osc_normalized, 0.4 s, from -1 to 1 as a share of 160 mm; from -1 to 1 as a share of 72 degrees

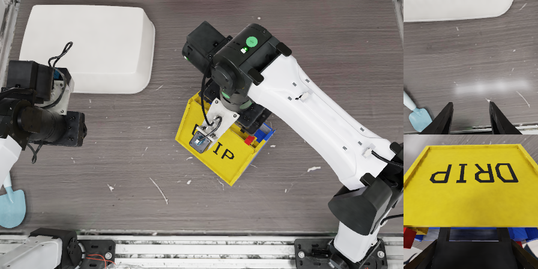R 268 -64 208, 13 -5 -99, 64 76 5, 80. L 246 279 156, 26 -3 -97, -8 -100 1, 48. Camera -8 -7 851, 33 1 -94, 0 -100 -2

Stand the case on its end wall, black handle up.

[0.146, -0.065, -0.089, -0.121, -0.151, 0.075, 0.17, 0.000, 0.000, 0.000, 0.000, 0.000, 0.000, -0.02]
